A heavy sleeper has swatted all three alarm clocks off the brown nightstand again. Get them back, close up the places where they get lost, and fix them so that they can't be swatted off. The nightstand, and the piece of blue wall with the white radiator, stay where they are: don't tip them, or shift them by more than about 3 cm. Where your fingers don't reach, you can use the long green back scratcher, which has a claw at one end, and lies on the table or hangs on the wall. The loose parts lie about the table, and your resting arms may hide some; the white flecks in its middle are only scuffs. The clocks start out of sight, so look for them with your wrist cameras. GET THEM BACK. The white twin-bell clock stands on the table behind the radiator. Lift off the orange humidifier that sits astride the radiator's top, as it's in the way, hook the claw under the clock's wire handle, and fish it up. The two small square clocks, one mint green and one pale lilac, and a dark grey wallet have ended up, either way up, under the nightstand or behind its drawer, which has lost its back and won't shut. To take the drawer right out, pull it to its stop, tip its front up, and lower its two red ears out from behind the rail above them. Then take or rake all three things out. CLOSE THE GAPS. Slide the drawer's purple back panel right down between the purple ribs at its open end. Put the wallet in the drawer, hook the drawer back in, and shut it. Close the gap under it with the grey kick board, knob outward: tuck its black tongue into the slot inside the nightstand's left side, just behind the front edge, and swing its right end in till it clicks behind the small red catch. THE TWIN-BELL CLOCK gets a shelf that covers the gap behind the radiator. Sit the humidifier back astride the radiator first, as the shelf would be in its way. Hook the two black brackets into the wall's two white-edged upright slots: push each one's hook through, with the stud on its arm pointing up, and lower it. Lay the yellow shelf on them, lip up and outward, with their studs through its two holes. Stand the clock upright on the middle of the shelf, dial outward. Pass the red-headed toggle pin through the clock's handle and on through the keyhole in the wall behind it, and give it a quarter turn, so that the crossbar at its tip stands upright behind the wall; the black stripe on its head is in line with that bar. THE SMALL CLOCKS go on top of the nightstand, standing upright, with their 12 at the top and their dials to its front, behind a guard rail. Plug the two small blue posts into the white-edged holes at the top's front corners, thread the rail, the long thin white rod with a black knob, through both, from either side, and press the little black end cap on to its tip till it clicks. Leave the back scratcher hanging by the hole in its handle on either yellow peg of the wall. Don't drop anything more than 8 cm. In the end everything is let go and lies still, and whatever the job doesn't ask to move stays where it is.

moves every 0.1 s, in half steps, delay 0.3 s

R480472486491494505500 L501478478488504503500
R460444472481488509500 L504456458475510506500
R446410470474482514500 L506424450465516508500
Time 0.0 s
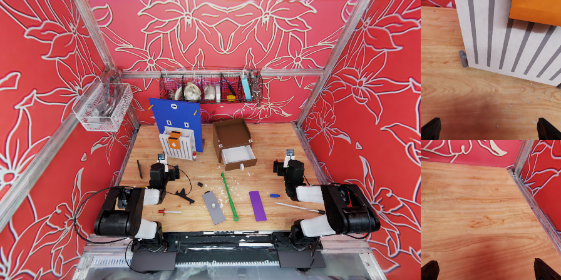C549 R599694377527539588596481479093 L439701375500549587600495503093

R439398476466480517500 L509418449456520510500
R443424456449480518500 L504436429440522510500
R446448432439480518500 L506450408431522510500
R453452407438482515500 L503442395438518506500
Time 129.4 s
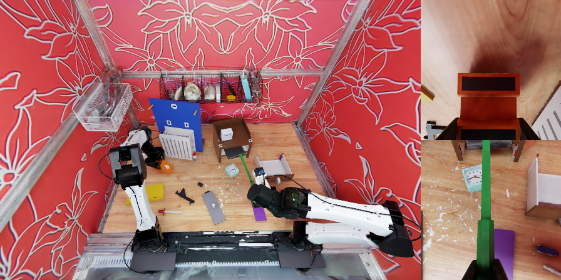C549 R545680330487573567598499520016 L428704379525597496518499598054

hold
L500500500502500501515
L500500500502500501515
L499500502502500501513
L498498504
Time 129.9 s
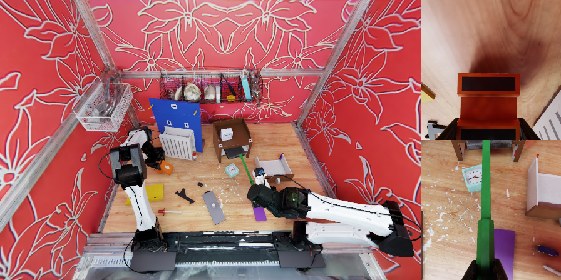C549 R545680330487573567598499520016 L428704378525597496518500598054

L497498505
L498498504
L484452510519500507500
L469404514535502510500
L477394520542514513500
L492402527543530516500
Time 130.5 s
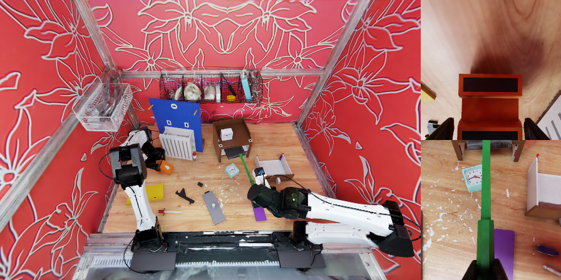C549 R545680330487573567598499520016 L429705378525597495518500598067

L510436527536542517500
L515460525531548519500
L519460526533550520500
L517450526535550521500
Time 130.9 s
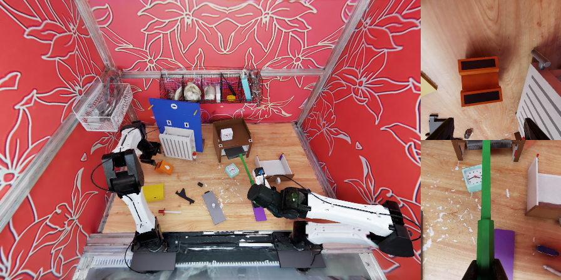C549 R545680330487573567598499520016 L426691380522597512523483596067

L515442529538550522500
L515442529537550524500
L518444528536550526500
L518446528536550526500
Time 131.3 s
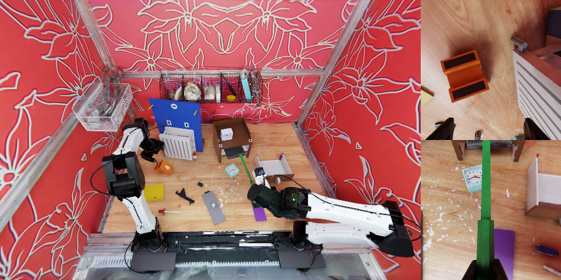C549 R545680330487573567598499520016 L429687382520596519543474586067

L518446528536550526500
L518444528538548527500
L520442529537548529500
L520438529539548529500
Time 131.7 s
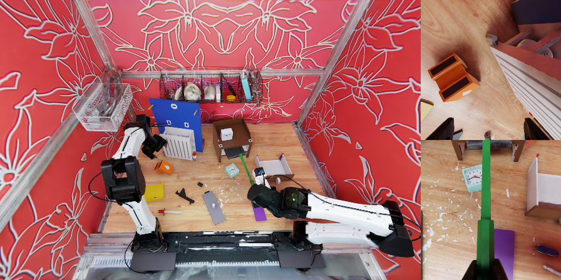C549 R545680330487573567598499520016 L432681385517594528564468570067

L521436530541548530500
L520436529541546530500
L521436530541546530500
L522434533542546533500
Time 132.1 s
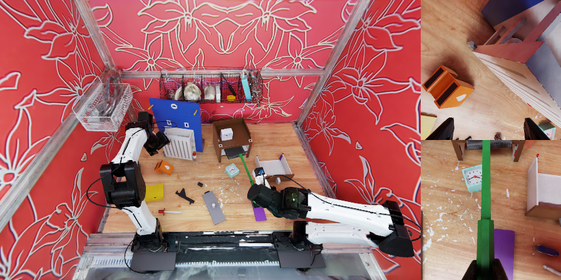C549 R545680330487573567598499520016 L436675387515592537580466550067

L524436533542546533500
L524434533542544533500
L523432535544544534500
L525430536546542535500
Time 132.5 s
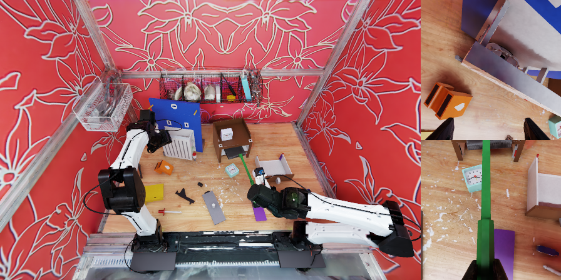C549 R545680330487573567598499520016 L439669389514587547592471527067

L527430541547540535500
L529428547550540535500
L525444545542532528500
L521458541535524521500
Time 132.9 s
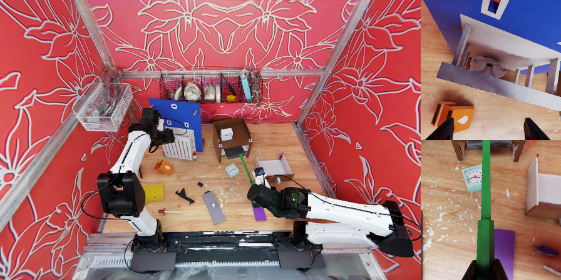C549 R545680330487573567598499520016 L443664391514582555598480504067

L517470534528516515500
L514474531523512513500
L514478531522512510500
L514478531522510510500
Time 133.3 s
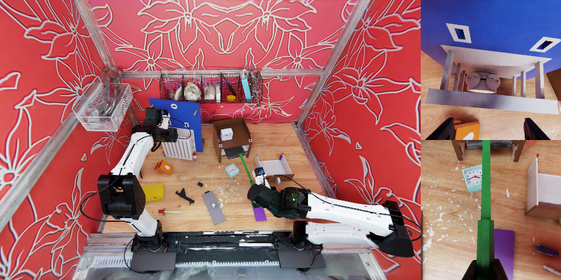C549 R545680330487573567598499520016 L447661395515576563599491488067

L516484532520510509500
L513484528516508508500
L510480527514506507500
L506482525514504504500
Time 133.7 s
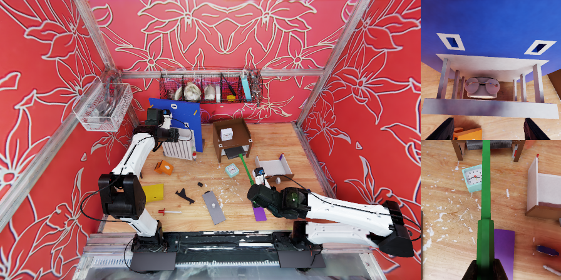C549 R545680330487573567598499520016 L448662396515575565598495483067

L507482523514504504500
L505480522514504504500
L505480522514504504500
L504482520512504503500
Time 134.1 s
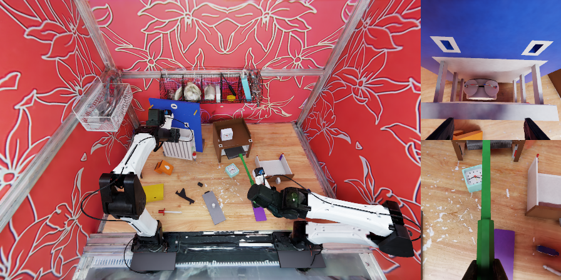C549 R545680330487573567598499520016 L449662397515574565598496482067

L505486513510502502500
L503490508505500503500
L500492504
hold
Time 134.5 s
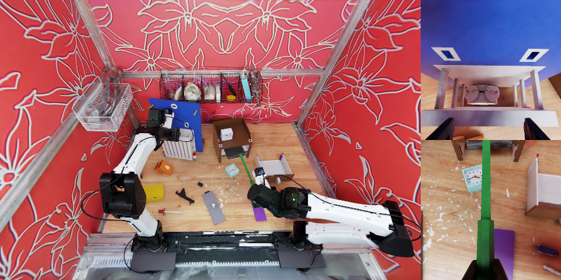C549 R545680330487573567598499520016 L449661399515572568598498480067

hold
hold
hold
R470502499503490504490
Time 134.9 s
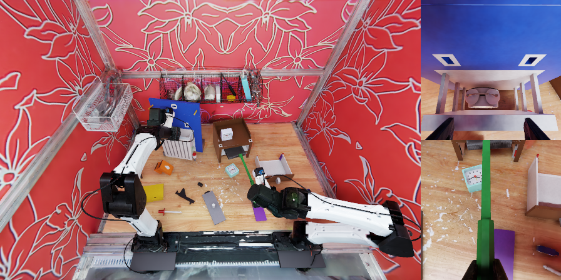C549 R545680330487573567598499520016 L450660400515570569598499480067

R440504496507480508490
R427506495508476511490
R418514490508472511490
R416524487508468506490 L501504498
R409536482506464505490 L501504498
R406538480508462506490
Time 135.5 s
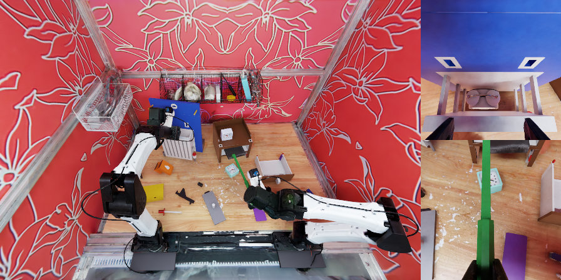C549 R538680329480571568596501528016 L450659400515570570598499480067

R431526487506472507490
R432526490505474509490
R428530493507474510490
R437554502504480506490
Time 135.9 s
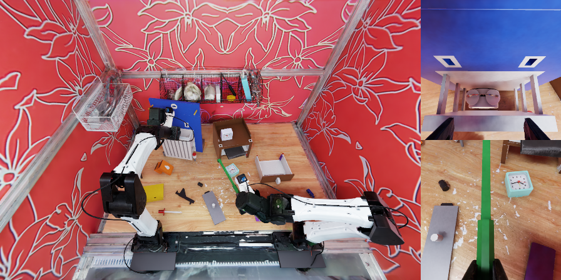C549 R526686327469569565590500543016 L450660400515570570598499480067

R448568511503486504490
R475570526500498500490
R492566536501504498490
R502546529500506500490
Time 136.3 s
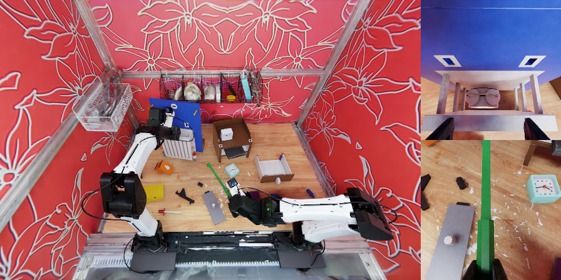C549 R517692326462568563586500551016 L450660400515570569598499480067

R501526516
R496508505
R496504500
R500508500
